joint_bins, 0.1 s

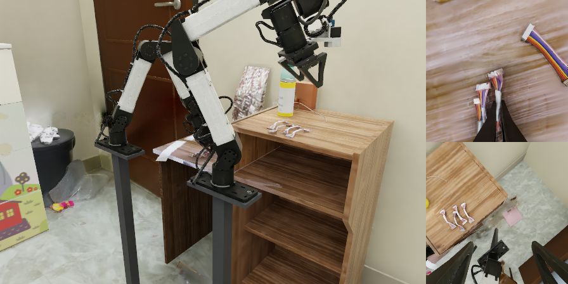R joints -57 66 93 -90 -8 -15, 135 -416 394, 37 -31 -88, -64 -77 0, 94. L joints -32 115 49 -1 -7 -14, 330 65 14, 39 -10 -92, -29 -96 -1, 7. Camera -644 -741 523, 73 59 -35, 63 -77 0

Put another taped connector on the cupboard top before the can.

128 128 128 128 128 128 255 128 126 129 125 129 127 0
